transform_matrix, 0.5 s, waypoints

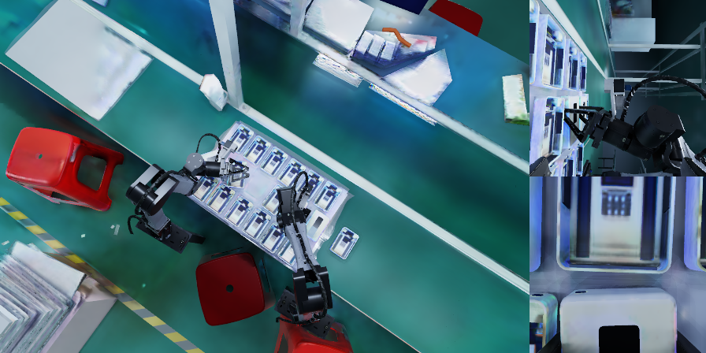R 332 -94 19, 40 -4 -92, -7 -100 2, 67. L 334 127 124, 42 -91 -1, 1 -1 100, 92. Camera 113 -71 1317, 20 11 -97, 49 -87 0
right matrix: 0.915 -0.071 0.397 0.332 -0.059 -0.997 -0.043 -0.094 0.399 0.016 -0.917 0.019; gripper: 0.067
left matrix: 0.908 0.014 0.418 0.334 0.418 -0.009 -0.908 0.127 -0.009 1.000 -0.014 0.124; gripper: 0.092

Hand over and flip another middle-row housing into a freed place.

right matrix: 0.901 -0.080 0.427 0.333 -0.078 -0.997 -0.023 -0.094 0.427 -0.013 -0.904 0.036; gripper: 0.082
left gripper: 0.093
